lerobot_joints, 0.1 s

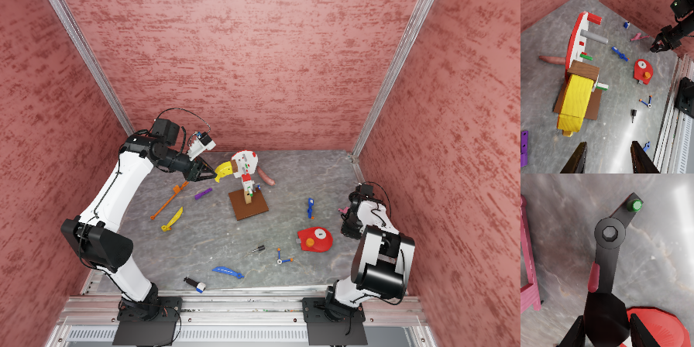R joints -20 87 53 -47 1 95, 264 -409 68, 13 -9 -99, -90 41 -16, 34. L joints -12 100 110 -72 41 29, 354 105 315, 18 -73 -66, -84 -47 28, 37. Camera -124 -60 889, 64 0 -77, 0 -100 0
{"right_j1.pos": -20.3, "right_j2.pos": 87.5, "right_j3.pos": 53.2, "right_j4.pos": -46.8, "right_j5.pos": 1.1, "right_j6.pos": 95.2, "right_grip.pos": 38, "left_j1.pos": -12.4, "left_j2.pos": 100.0, "left_j3.pos": 109.9, "left_j4.pos": -71.8, "left_j5.pos": 41.3, "left_j6.pos": 29.3, "left_grip.pos": 41}

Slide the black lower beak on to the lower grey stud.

{"right_j1.pos": -14.5, "right_j2.pos": 79.7, "right_j3.pos": 48.7, "right_j4.pos": -41.4, "right_j5.pos": 3.0, "right_j6.pos": 97.0, "right_grip.pos": 0, "left_j1.pos": -14.6, "left_j2.pos": 95.9, "left_j3.pos": 103.7, "left_j4.pos": -66.6, "left_j5.pos": 45.4, "left_j6.pos": 12.5, "left_grip.pos": 40}
